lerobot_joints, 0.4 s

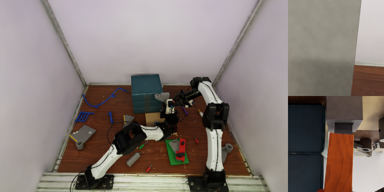R joints -1 141 134 -91 -53 80, 453 -163 135, -9 80 -59, -99 -11 0, 30. L joints -60 138 91 52 -65 3, 428 -101 159, 99 11 2, 11 -99 2, 22. Camera -110 35 874, 64 1 -77, 2 -100 0
{"right_j1.pos": -0.7, "right_j2.pos": 140.9, "right_j3.pos": 133.7, "right_j4.pos": -91.0, "right_j5.pos": -53.4, "right_j6.pos": 79.6, "right_grip.pos": 30, "left_j1.pos": -59.7, "left_j2.pos": 137.6, "left_j3.pos": 90.9, "left_j4.pos": 52.0, "left_j5.pos": -64.7, "left_j6.pos": 3.5, "left_grip.pos": 23}

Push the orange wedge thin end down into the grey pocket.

{"right_j1.pos": 1.6, "right_j2.pos": 142.6, "right_j3.pos": 132.9, "right_j4.pos": -89.8, "right_j5.pos": -56.1, "right_j6.pos": 83.9, "right_grip.pos": 0, "left_j1.pos": -59.7, "left_j2.pos": 137.5, "left_j3.pos": 90.2, "left_j4.pos": 51.4, "left_j5.pos": -63.9, "left_j6.pos": 2.9, "left_grip.pos": 0}
